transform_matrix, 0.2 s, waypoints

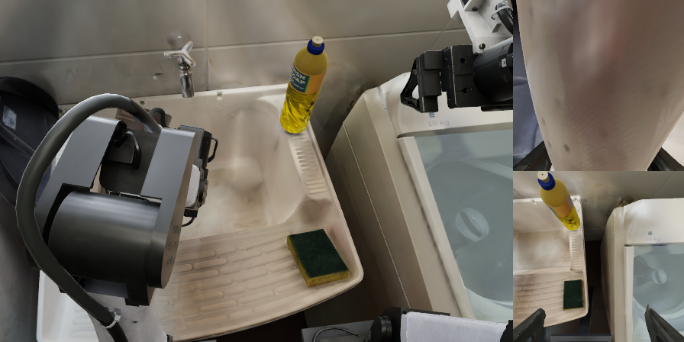R 273 -224 567, 48 -1 -88, 1 -100 2, 92. L 341 225 256, 44 66 -61, 6 -70 -71, 79. Camera -18 92 902, 49 -16 -86, -13 -99 11
right matrix: 0.876 0.014 0.483 0.273 0.024 -1.000 -0.014 -0.224 0.483 0.024 -0.876 0.567; gripper: 0.092
left matrix: 0.896 0.065 0.439 0.341 -0.274 -0.697 0.663 0.225 0.348 -0.714 -0.607 0.256; gripper: 0.079

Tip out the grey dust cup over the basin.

right matrix: 0.875 0.014 0.483 0.273 0.024 -1.000 -0.014 -0.224 0.483 0.024 -0.875 0.567
left matrix: 0.818 -0.327 0.474 0.354 -0.551 -0.683 0.479 0.213 0.167 -0.653 -0.739 0.251; gripper: 0.060
